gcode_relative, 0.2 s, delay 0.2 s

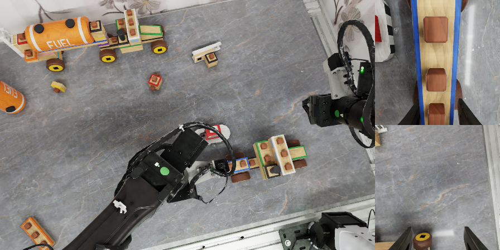R 310 -353 155, 50 -3 -87, -6 -100 0, 65. L 210 1 76, -2 -22 -98, -100 2 2, 46. Camera 162 7 759, 26 -6 -96, -22 -98 0

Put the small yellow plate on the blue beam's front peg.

T1 G91 G1 X0.0 Y0.0 Z0.0 A0.0 B0.0 C0.0 S65.2
T2 G91 G1 X-0.2 Y2.2 Z8.9 A-0.1 B0.0 C0.3 S47.5
